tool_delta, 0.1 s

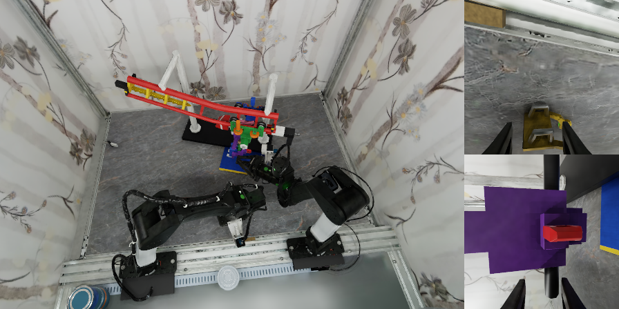R 18 827 454, -83 15 54, 15 99 -4, 33. L -30 922 262, -15 98 11, -95 -11 -29, 48. Camera 961, -2 86 51, 100 2 0

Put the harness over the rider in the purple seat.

R500504503499501500490 L499501499500500499500
